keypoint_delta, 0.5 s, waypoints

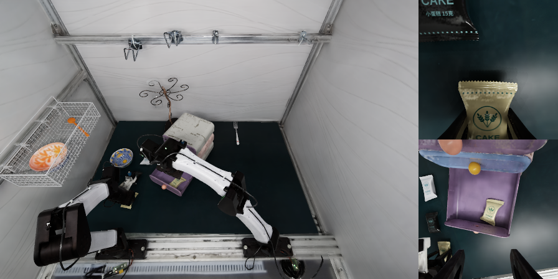R -152 686 392, -6 93 36, 92 19 -34, 56. L -393 871 331, 5 98 19, 98 -1 -22, 37. Camera 892, 0 77 63, 100 0 0

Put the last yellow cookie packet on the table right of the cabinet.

R472567517503506499519504472 L499489502521499502483499512
